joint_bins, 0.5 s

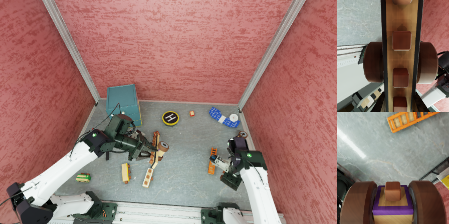R joints 0 59 61 -87 8 -55, 149 -332 178, 7 -17 -98, 81 -57 15, 75. L joints -34 72 72 -48 46 -80, 192 29 290, -4 -86 -52, 49 -47 74, 31. Camera -78 -48 896, 63 3 -77, 6 -100 1

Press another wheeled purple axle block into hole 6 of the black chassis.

203 89 141 126 147 198 91 127 128 128 128 127 128 0
